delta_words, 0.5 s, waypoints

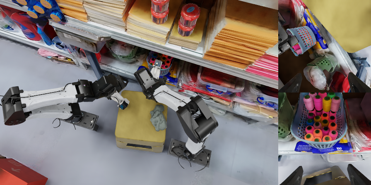R 86 887 417, 25 66 71, 95 -2 -32, 79. L -97 852 342, 49 74 46, -67 66 -35, 80. Camera 705, -1 94 34, 100 1 0

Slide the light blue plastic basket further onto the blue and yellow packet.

done
